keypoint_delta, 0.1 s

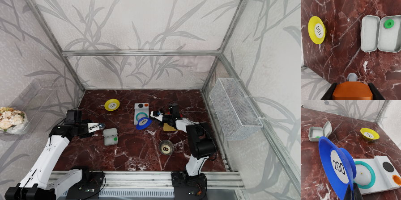R -3 783 460, -92 34 21, 14 -23 96, 3. L -370 735 367, 9 86 50, 18 48 -86, 44. Camera 905, -1 78 63, 100 1 0

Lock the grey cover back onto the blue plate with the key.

R492493513505512499507523491 L496505502470481536485523461
